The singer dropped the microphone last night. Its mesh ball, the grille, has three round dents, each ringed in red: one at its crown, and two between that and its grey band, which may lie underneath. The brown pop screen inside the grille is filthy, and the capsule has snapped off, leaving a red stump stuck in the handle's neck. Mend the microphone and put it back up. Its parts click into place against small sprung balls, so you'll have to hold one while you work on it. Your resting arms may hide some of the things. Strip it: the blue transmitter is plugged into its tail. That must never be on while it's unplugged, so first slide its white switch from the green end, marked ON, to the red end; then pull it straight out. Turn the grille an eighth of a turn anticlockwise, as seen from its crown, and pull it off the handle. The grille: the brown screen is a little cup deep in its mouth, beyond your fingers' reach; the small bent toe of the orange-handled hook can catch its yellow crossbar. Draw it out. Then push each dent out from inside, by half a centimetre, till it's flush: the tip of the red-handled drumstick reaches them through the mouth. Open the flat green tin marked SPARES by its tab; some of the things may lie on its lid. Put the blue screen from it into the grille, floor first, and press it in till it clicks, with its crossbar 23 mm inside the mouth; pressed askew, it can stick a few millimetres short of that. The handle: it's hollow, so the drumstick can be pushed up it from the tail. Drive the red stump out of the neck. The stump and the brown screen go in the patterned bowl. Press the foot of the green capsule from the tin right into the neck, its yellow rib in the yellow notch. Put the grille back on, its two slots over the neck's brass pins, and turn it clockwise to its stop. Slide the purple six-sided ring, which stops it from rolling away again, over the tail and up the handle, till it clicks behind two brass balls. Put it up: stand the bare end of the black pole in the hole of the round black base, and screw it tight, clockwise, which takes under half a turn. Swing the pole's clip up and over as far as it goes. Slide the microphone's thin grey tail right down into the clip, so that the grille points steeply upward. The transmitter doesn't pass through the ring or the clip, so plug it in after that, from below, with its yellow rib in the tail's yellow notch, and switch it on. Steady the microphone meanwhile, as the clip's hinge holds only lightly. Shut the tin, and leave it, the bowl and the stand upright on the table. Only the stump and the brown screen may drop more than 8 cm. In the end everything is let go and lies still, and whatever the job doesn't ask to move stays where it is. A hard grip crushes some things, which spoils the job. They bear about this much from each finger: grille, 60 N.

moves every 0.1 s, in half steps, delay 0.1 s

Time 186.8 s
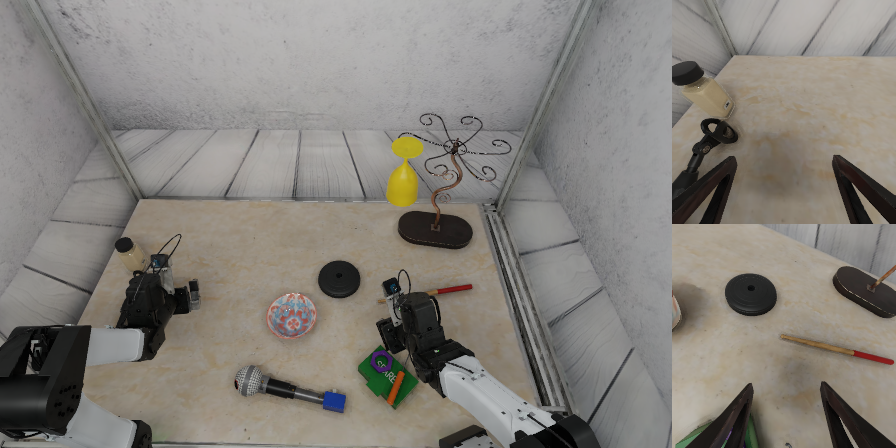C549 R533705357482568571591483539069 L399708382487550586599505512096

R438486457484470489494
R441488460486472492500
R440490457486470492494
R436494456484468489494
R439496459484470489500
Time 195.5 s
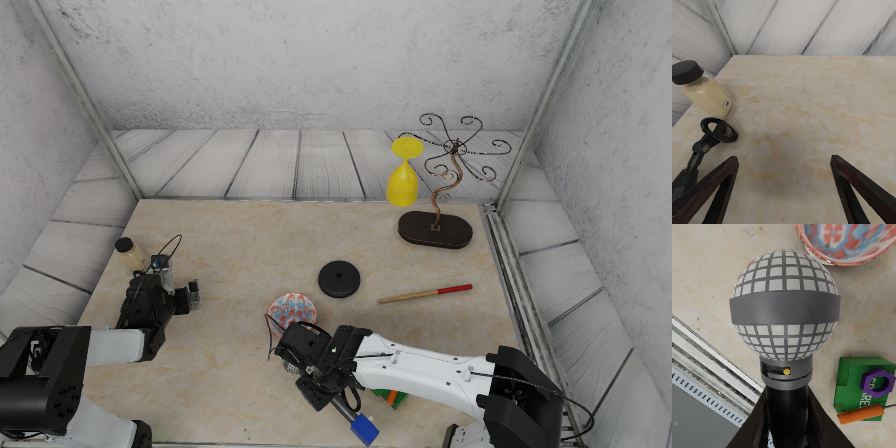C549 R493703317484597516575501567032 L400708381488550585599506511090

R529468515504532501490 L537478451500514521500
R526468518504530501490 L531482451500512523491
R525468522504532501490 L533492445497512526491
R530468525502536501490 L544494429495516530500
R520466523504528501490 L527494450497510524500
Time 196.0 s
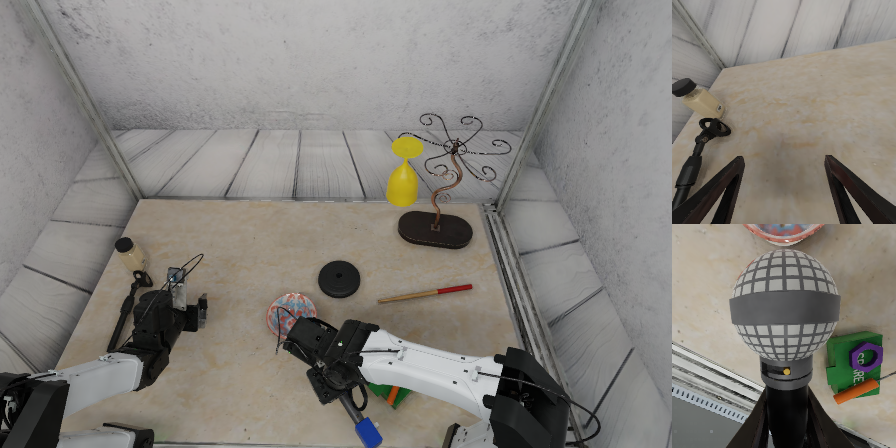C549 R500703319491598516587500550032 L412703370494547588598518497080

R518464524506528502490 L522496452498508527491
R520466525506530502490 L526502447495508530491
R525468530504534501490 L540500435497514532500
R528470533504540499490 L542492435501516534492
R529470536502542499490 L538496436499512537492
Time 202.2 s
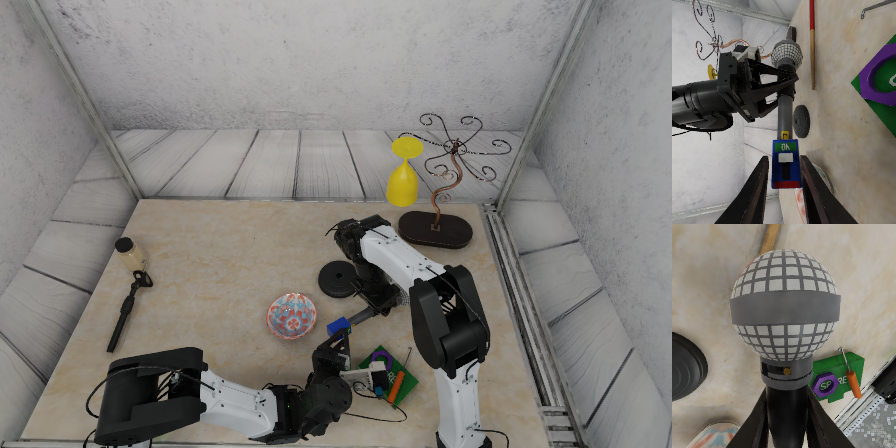C549 R527706361523597491555479419032 L505697342531520593505597478031

L506502502
hold
hold
hold
hold
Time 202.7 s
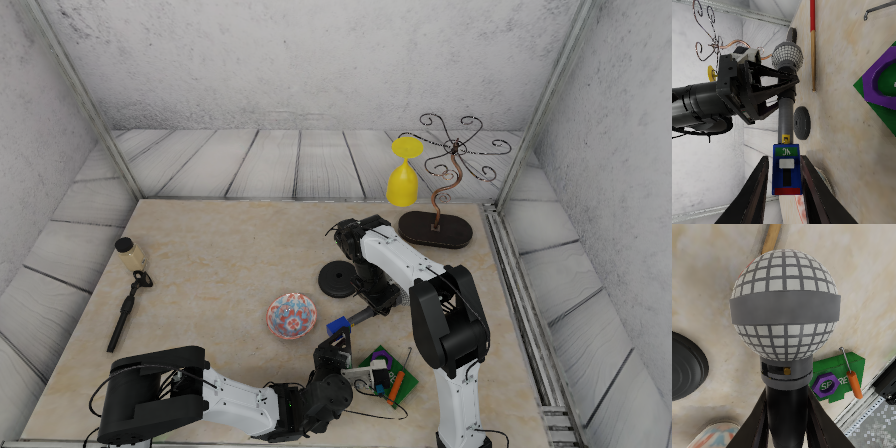C549 R527706361522597491555480419032 L506697343531520593505597478031

L502502501500500500478
L502500501500500500478
L500500500500500500490
hold
hold
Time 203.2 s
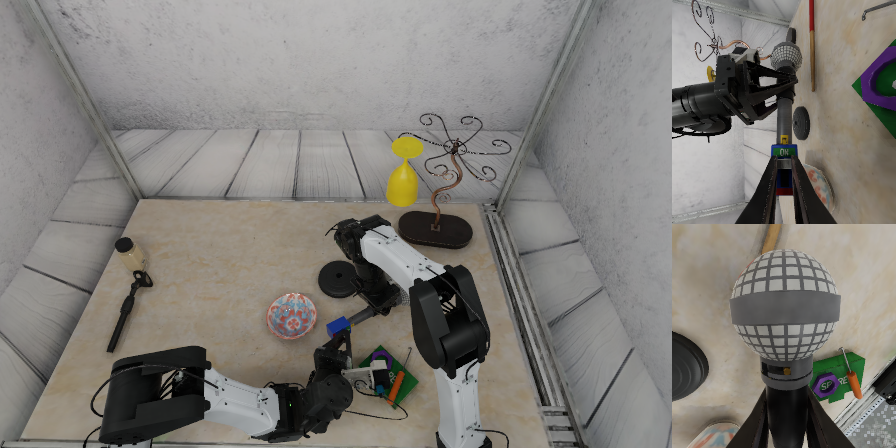C549 R527706361523597491555480419032 L506697343532520593505597478013

hold
L494498492500500500504
L487498486
L480498482
L473498479
L466496475
L464496475
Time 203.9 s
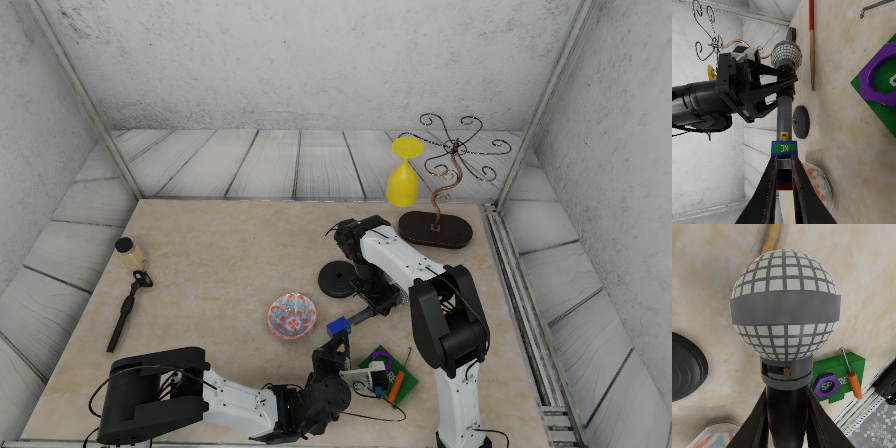C549 R527706361523597491555479419032 L505697342531520593505597478013

L473496479
L480496484
L485496487
L484498489
L484498489498500501533
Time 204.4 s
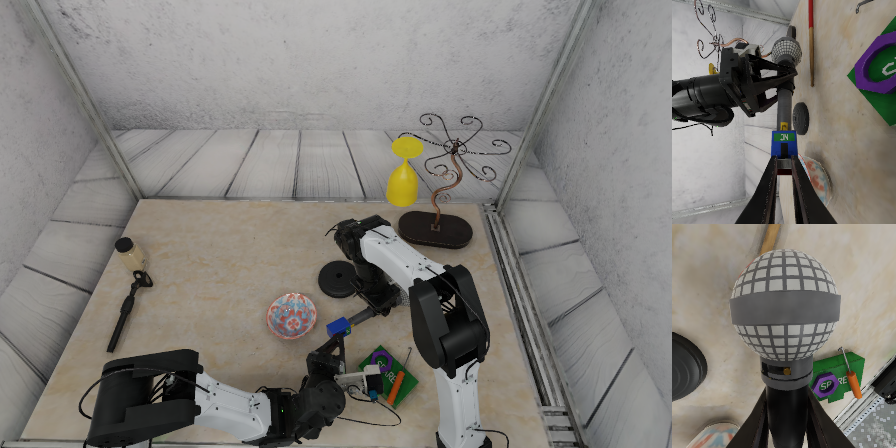C549 R527706361522597491556479420032 L503697341531519593505597478013

L485496487498500499533
L488496492500500500519
L492496500
L495498503
hold
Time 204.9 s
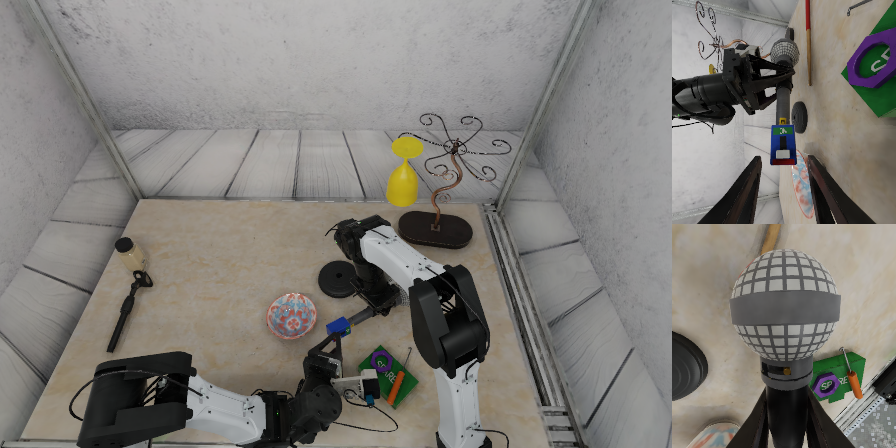C549 R527706361522597491556480419032 L501697338532520592504597477045

L500500515
L500502527
L502502528
L506506531
L514510525
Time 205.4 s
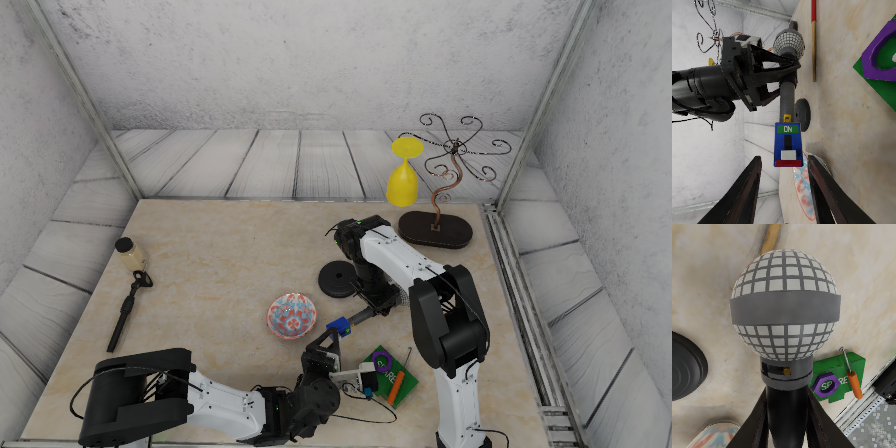C549 R527706361522597491556479419032 L500696342530519593506597478045

L515514525
L515516519
L518516518
L520512516
L519512520
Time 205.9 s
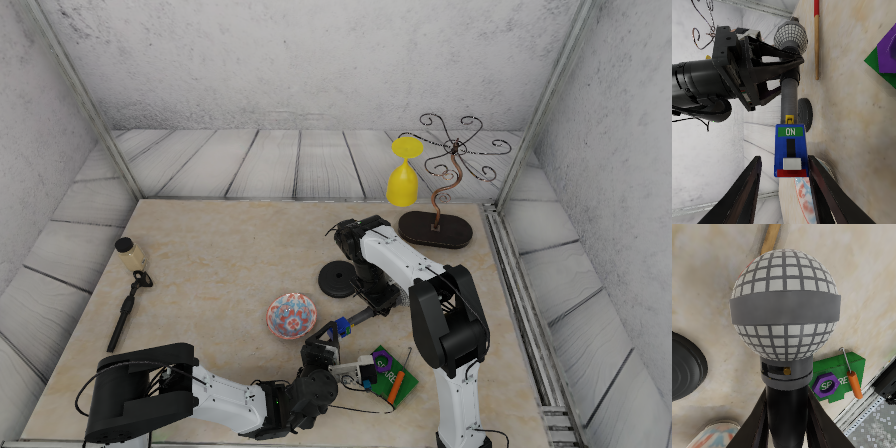C549 R527706361522597491556479419032 L500697345530520593506597478045

L520512525
L521510521
L521508514
L521506508
L519506506
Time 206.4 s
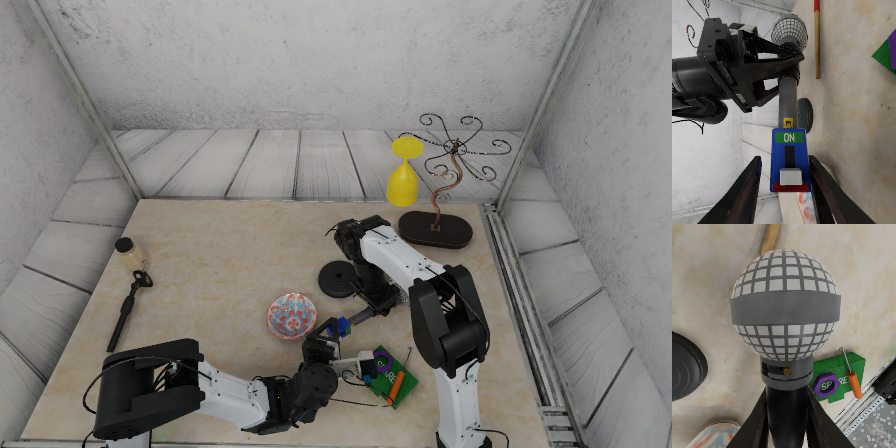C549 R527706361522597491556479419031 L500698348530520593506597477045

L517506505
L517506505
L513506504
L507504504
L503502503
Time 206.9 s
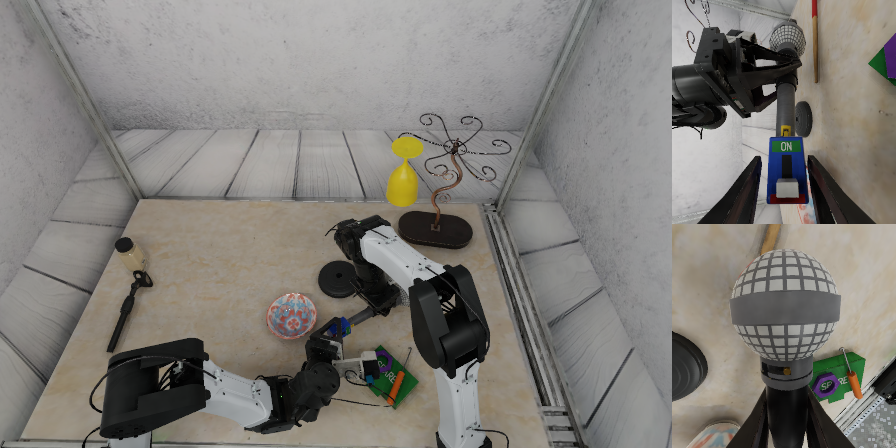C549 R527706361522597491556479419031 L502699348532520593505597477045

hold
hold
hold
hold
hold
L500502500498498499473
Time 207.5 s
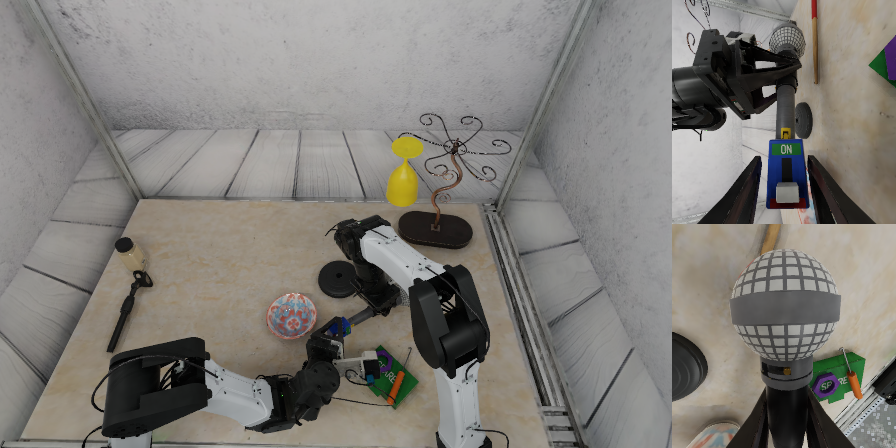C549 R527706361522597491556479419031 L502699348532520593505597478045

L500500500500498500473
L498502499500498500486
L498500499500498500489
L498500499500498500489
L498500499498498499489
hold
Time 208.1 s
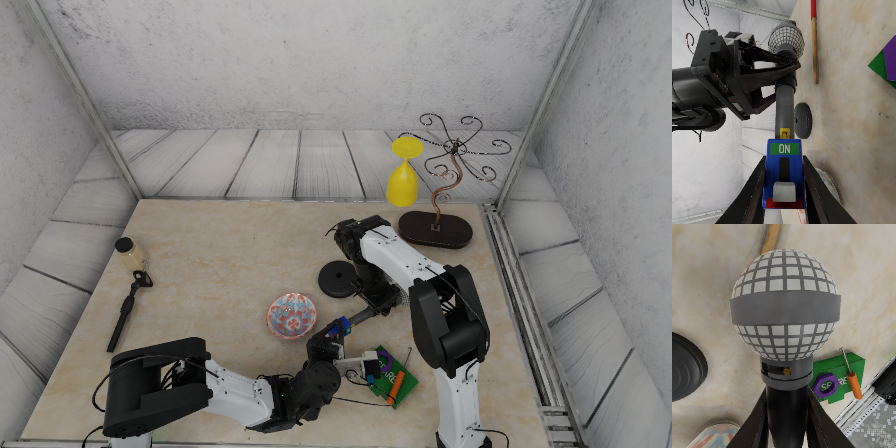C549 R527706361523597491556479419031 L502699348532520593504597477030

hold
hold
hold
hold
R503498503502500499490 L493498494
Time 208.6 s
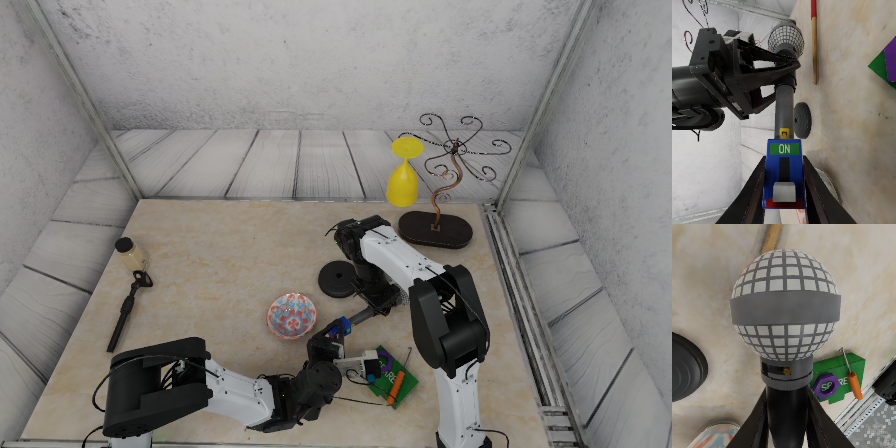C549 R527706362523597491556479419031 L503699348532521593505597477030

R507498506503502497490 L488500490501498502490
R510498509504502495490 L480500490503498505490
R515496513506502493490 L473500492503496505490
R515496513506502493490 L473500492503496505490
R518496516507502492490 L469500491502494507490
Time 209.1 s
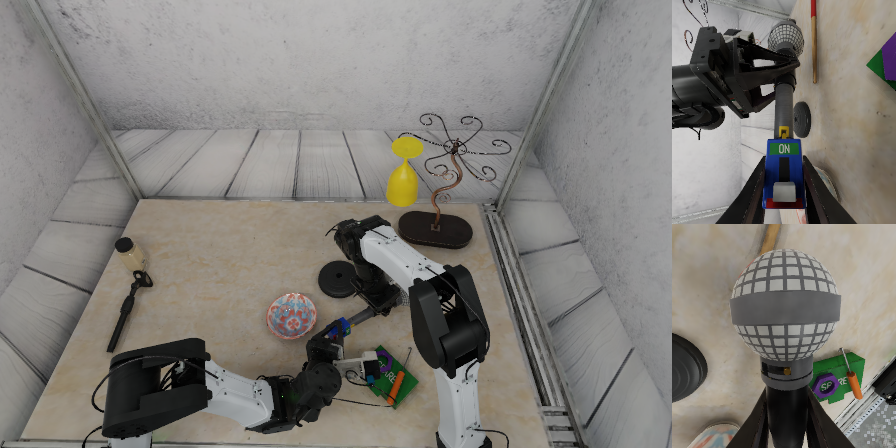C549 R527706361523597491555479419031 L502699348531520593505597477030

R520496516509502492490 L469502493502494507490
R520496518509502492490 L471502493500496506490
R520496518507500492490 L471502493501496504490
R516496517509500492490 L475496493
R514496517508500494490 L479490492502498499490
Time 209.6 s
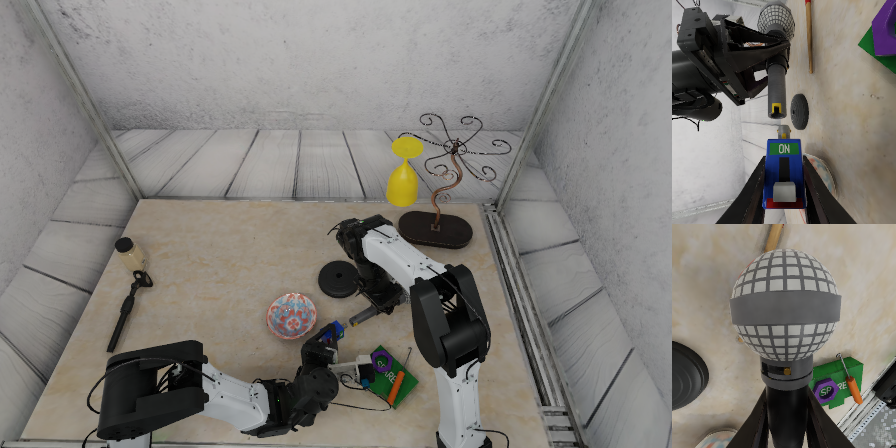C549 R530706363526596492554479418031 L498701347528521594501597477030

R510498515507500496490 L485488495
R509498513506500495490 L491486495
R507498512505500497490 L493488496
R505498512 L493488496
R505498510 L493488496
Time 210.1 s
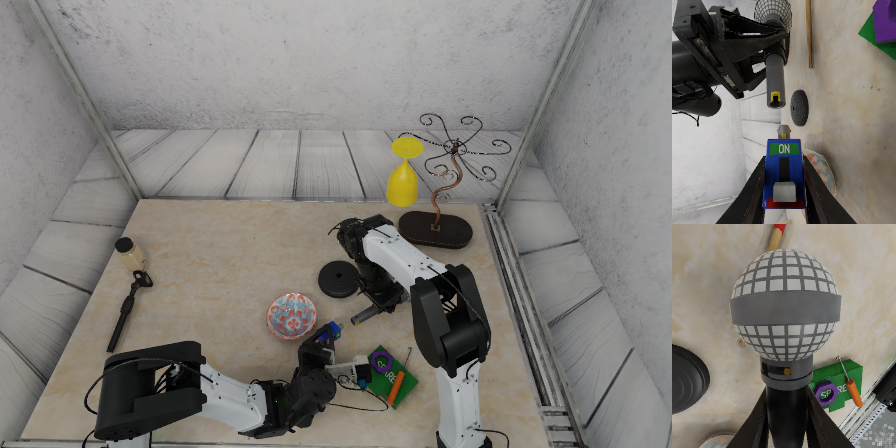C549 R530706363527596493554479418031 L496701346526521594501598478030

R504498509 L495488496
R502498509 L499490498
R500498506 L500494500
R501498504
hold
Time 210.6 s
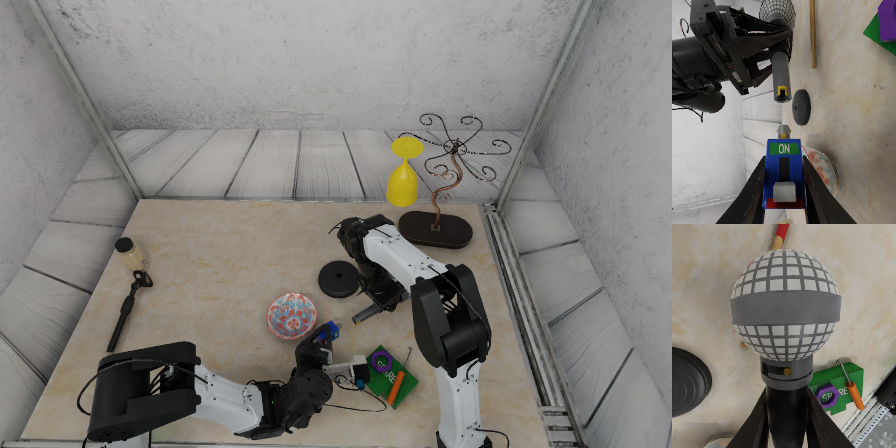C549 R531706364528596495553480418031 L496699346527520594502598478030

hold
hold
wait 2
L500504494488498490490
L499506489477496481490
L500510485467494471490
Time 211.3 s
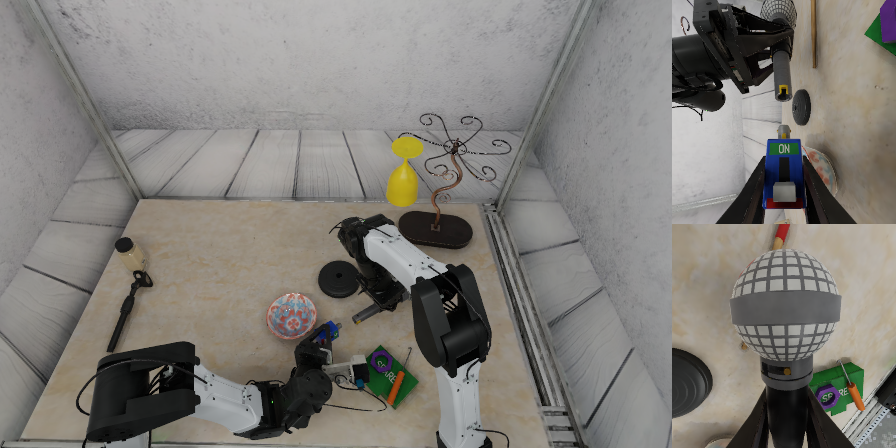C549 R531706364528596495553480418031 L495699346526522594506597476030

L505514483460494465490
L507522483457494462490
L505530485454494464490
L503532484454494464490
L505530483454494464490
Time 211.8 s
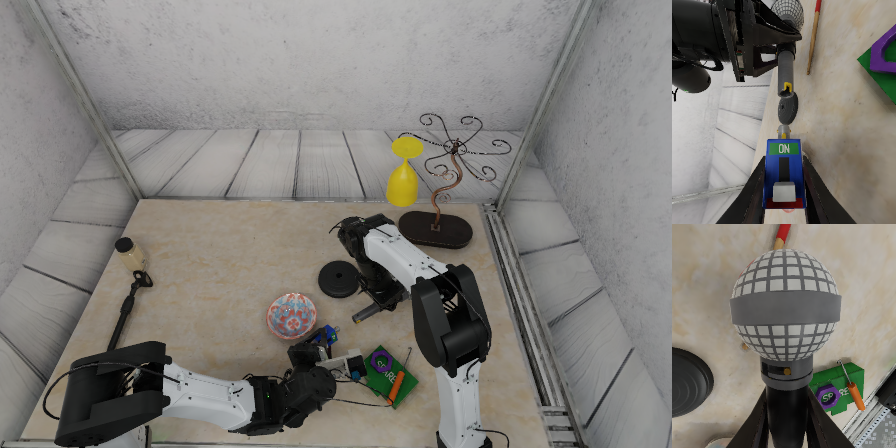C549 R531705365528596495553480418031 L495700343529534589526587458030

L506528485455492462490
L506526487455492462490
L506526487454492459490
L506524487454492459490
L506528487454492459490
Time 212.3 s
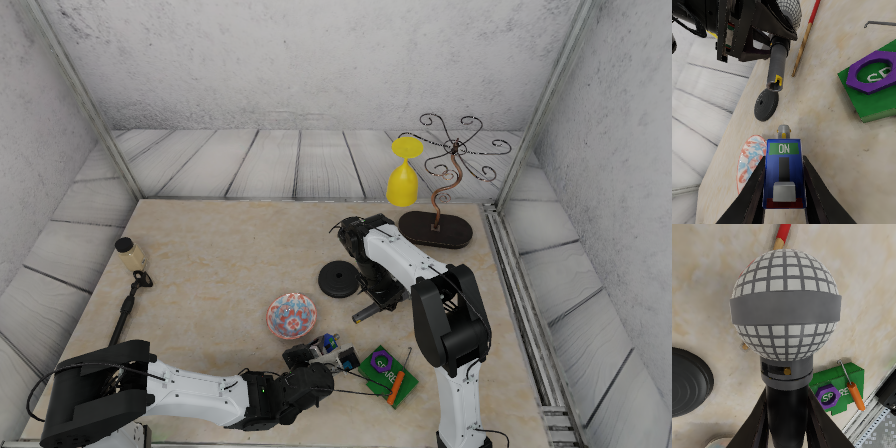C549 R531705365528596495553480418031 L495704340535548581546566441030

L503534484452492463490
L499542483452492465490
L497546482452494465490
L499544483454494464490
L503540484455494462490
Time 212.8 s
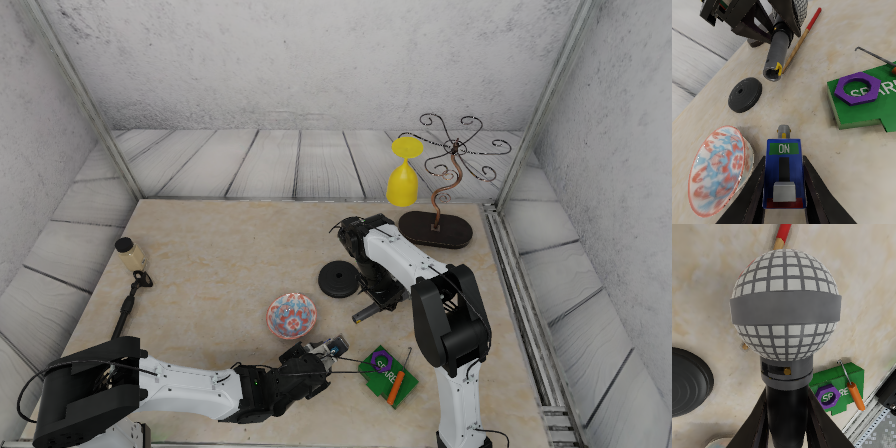C549 R531705365528596495553480418031 L494710339543558569562537431030

L510534486456494458490
L512532487457494456490
L512538489466496467490
L513542491477498479490
L512544493484500489490
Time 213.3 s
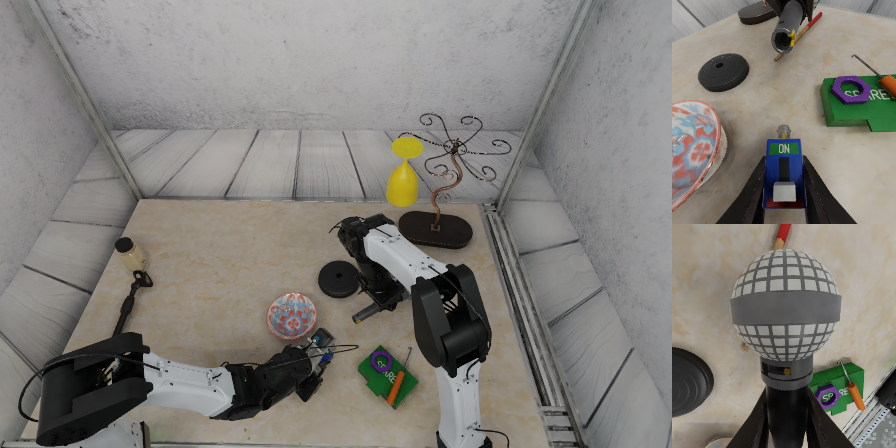C549 R531705365528596495553480418031 L494715337553561559570507429030

L507542496489500495490
L505536497492500498490
L502534499494500498490
L501536498
L499538498494500500490
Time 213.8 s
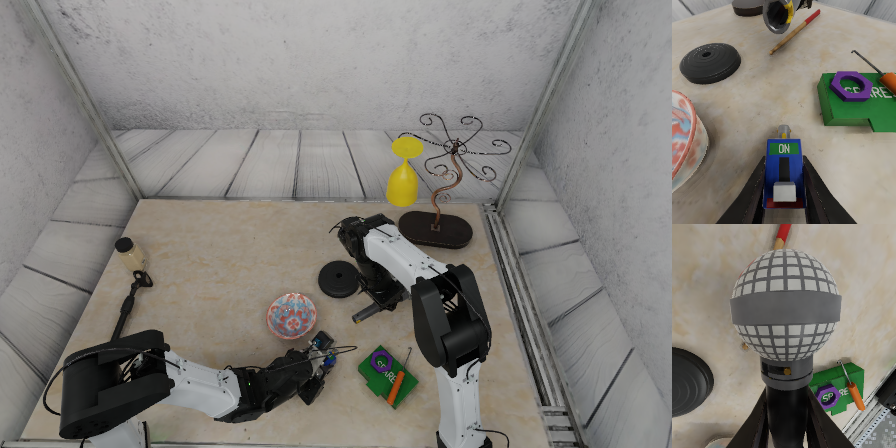C549 R531705365528596495553480418031 L495720336556561557570502429030

L499536498494500500490
L501528498
L500524500
L498520499
L498522499495500503490
